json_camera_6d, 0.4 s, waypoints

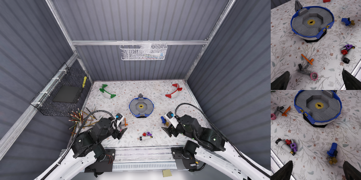R 218 231 618, -48 3 88, 73 -55 41, 89. L -97 232 607, 53 -4 85, 73 52 -44, 89. Camera 792, -1 -64 -77
{"right": {"position": [0.218, 0.231, 0.618], "rotation": [-0.495, -0.835, -0.241, 0.726, -0.549, 0.413], "gripper": 0.089}, "left": {"position": [-0.097, 0.232, 0.607], "rotation": [0.422, -0.855, -0.300, 0.735, 0.517, -0.439], "gripper": 0.089}}

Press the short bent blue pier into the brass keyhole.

{"right": {"position": [0.211, 0.224, 0.635], "rotation": [-0.491, -0.862, -0.128, 0.760, -0.496, 0.421], "gripper": 0.038}, "left": {"position": [-0.097, 0.232, 0.607], "rotation": [0.423, -0.855, -0.299, 0.736, 0.517, -0.438], "gripper": 0.090}}
